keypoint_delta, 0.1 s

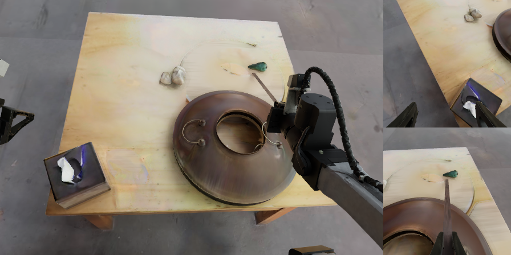R 278 546 398, 2 47 88, 100 0 -3, 11. L -307 454 286, 30 71 64, 91 0 -42, 69. Camera 704, 8 86 50, 100 -9 0

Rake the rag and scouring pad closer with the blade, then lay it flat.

R501500483511502500488502501 L500500500504500498495500502
